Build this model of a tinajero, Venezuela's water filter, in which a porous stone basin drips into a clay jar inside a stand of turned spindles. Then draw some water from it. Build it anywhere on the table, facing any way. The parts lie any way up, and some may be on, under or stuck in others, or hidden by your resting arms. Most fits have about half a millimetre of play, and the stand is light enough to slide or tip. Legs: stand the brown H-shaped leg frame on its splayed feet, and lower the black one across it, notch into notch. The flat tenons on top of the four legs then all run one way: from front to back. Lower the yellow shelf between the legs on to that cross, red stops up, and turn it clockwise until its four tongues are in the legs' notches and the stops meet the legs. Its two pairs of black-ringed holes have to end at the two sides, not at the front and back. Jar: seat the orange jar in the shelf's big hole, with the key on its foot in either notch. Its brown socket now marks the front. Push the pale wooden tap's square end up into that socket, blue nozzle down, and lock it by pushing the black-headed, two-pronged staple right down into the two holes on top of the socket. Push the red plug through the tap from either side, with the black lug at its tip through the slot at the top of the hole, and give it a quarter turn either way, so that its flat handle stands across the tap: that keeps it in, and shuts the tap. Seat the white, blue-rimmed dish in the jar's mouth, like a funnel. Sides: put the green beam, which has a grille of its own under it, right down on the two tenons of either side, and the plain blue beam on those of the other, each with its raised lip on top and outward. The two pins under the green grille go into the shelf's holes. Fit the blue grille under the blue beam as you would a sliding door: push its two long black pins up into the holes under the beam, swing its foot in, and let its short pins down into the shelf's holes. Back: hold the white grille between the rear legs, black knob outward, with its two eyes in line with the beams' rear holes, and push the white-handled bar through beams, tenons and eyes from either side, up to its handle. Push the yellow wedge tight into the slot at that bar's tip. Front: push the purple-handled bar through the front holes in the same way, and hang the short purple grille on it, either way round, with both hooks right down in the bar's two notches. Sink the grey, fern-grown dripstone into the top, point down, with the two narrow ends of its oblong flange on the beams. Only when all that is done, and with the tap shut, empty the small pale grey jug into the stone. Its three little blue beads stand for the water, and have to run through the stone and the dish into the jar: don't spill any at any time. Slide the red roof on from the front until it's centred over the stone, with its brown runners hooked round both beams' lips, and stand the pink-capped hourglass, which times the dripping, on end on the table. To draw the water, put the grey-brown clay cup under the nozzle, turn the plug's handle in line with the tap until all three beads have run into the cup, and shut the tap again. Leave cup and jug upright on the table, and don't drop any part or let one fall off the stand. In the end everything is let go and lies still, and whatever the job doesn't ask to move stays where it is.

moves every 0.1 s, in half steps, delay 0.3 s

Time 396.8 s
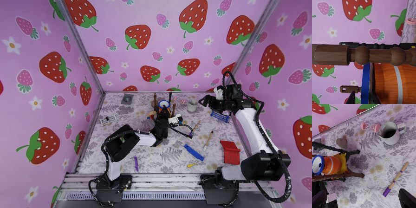C550 R577652382460569560585552496094 L516668388510499599501600501020

L499500477
L499500477
L499492477
L497482478504500495500
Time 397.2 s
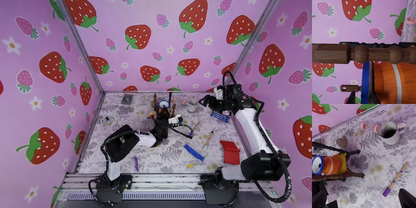C550 R577652382460569560585552496094 L516669387510500599500600500020

L495478479505500494500
L496476485505500494500
L497476490505500494500
L498478493505500494500
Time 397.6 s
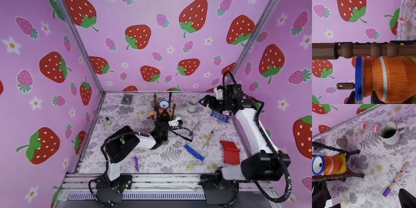C550 R577652382460569560585552496094 L516671384511502599497600498020

L498480493505500494500
L498480493505500494500
L498480496505500494500
L500484497505500494500
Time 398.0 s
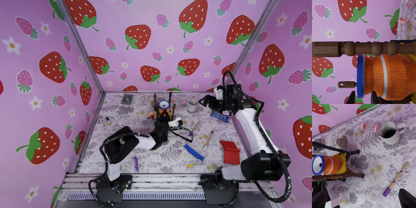C550 R577652382460569560585552496094 L516671384511502599498600498020

L500488500504500495500
L500494500
hold
hold
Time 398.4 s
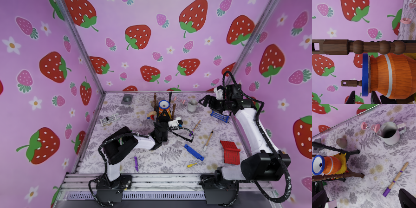C550 R577652382460569560585552496094 L516669383510500599500600500020

hold
hold
hold
L499502484
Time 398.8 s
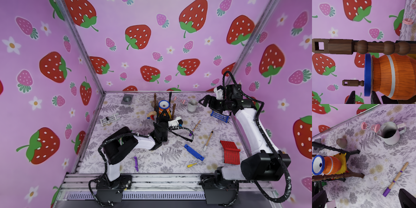C550 R577652382460569560585552496094 L516668383510499599501600501020

L497502468
L495502449
L494496441
L499486440496496495540
L507476443493494492540
